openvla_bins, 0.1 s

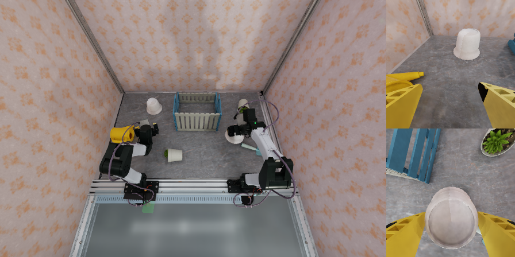R 276 11 978, -11 6 99, 98 -18 12, 86. L -316 -16 1053, -28 -55 79, 96 -23 18, 93. Camera 985, -1 -50 -87

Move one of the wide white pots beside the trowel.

136 124 133 129 130 131 205 128 128 128 128 128 128 255
